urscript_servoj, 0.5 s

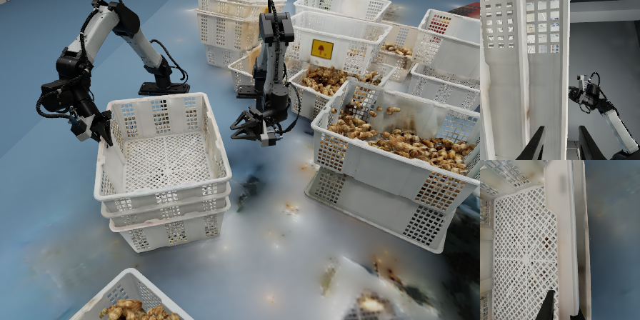R joints -17 123 98 -50 -33 -23, 474 -264 283, 37 45 -81, 25 -89 -37, 13. L joints 9 121 35 81 64 -84, 399 123 289, 57 -82 -4, 1 -4 100, 34. Camera 1200 188 911, -73 -4 -68, -6 100 0
servoj([-0.2994, 2.1391, 1.7182, -0.8794, -0.5703, -0.4002]) # right
rq_move(220) # right
servoj([0.1647, 2.1084, 0.6116, 1.4094, 1.1223, -1.4741]) # left
rq_move(163) # left

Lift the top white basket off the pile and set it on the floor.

servoj([-0.2654, 2.1125, 1.6825, -0.8642, -0.5433, -0.3777]) # right
rq_move(255) # right
servoj([0.1621, 2.1079, 0.5868, 1.3579, 1.1650, -1.4442]) # left
rq_move(38) # left
